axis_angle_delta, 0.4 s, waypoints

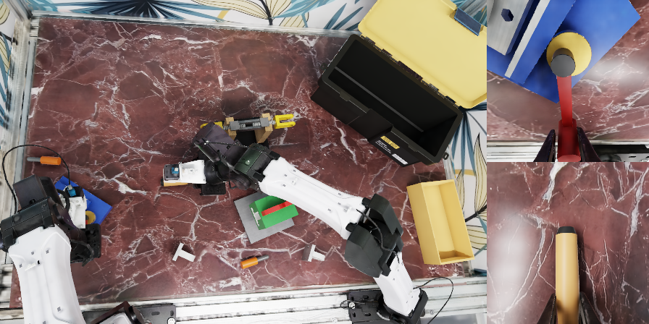R 316 168 18, -1 51 -86, 100 7 3, 21. L 159 394 57, -15 -3 -99, 8 -100 2, 21. Camera 153 197 857, 23 -18 -96, -4 -98 17

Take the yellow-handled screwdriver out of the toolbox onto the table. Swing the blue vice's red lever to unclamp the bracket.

right position: -0.9 -0.3 -0.8; rotation: -0.50 0.84 0.21 2.6; gripper: 0.0
left position: 0.1 -0.1 0.0; rotation: -0.76 0.01 -0.64 0.3; gripper: 2.0
